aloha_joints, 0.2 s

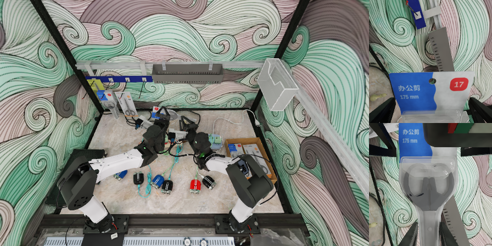R joints 32 97 46 60 5 -76, 421 -49 272, 87 46 16, -2 -30 95, 29. L joints -45 97 62 37 -45 -71, 428 53 304, 100 1 2, -2 -29 96, 95. Camera -108 -69 883, 64 1 -77, 0 -100 -1
[-0.783, 1.693, 1.088, 0.648, -0.782, -1.243, 0.99, 0.566, 1.700, 0.808, 1.051, 0.090, -1.328, 0.30]

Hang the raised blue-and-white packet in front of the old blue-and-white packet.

[-0.783, 1.693, 1.088, 0.648, -0.782, -1.245, 0.94, 0.566, 1.700, 0.808, 1.051, 0.090, -1.328, 0.24]
